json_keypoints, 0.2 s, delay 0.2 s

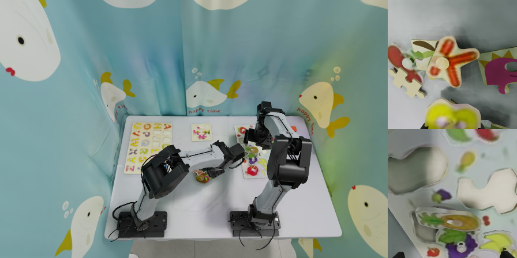R 317 -270 69, -1 0 -100, -28 -96 1, 76. L 226 -44 42, 27 21 -94, -83 -44 -34, 38. Camera -115 18 930, 52 0 -85, -1 -100 0
{"right": {"points": [318.4, -269.4, 188.7, 330.2, -223.3, 68.5, 303.2, -315.8, 69.0]}, "left": {"points": [193.7, -69.5, 154.9, 202.3, -57.1, 32.3, 250.6, -31.3, 52.2]}}

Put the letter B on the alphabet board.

{"right": {"points": [318.4, -269.4, 188.7, 330.1, -223.5, 68.5, 303.4, -315.1, 68.9]}, "left": {"points": [194.0, -69.4, 175.5, 210.6, -58.2, 55.0, 247.6, -37.8, 70.4]}}
